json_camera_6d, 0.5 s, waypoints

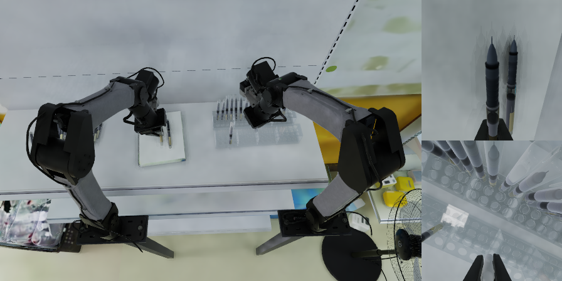R 146 -65 849, -12 24 96, 87 -44 22, 12. L -175 -27 889, 22 45 86, 97 -22 -13, 9. Camera 831, -2 -46 -89
{"right": {"position": [0.146, -0.065, 0.849], "rotation": [-0.476, -0.864, 0.161, 0.871, -0.439, 0.219], "gripper": 0.012}, "left": {"position": [-0.175, -0.027, 0.889], "rotation": [-0.126, -0.864, 0.487, 0.967, -0.216, -0.135], "gripper": 0.009}}

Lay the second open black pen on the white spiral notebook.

{"right": {"position": [0.146, -0.065, 0.849], "rotation": [-0.477, -0.864, 0.162, 0.871, -0.440, 0.219], "gripper": 0.000}, "left": {"position": [-0.177, -0.020, 0.884], "rotation": [-0.125, -0.846, 0.518, 0.967, -0.220, -0.126], "gripper": 0.000}}
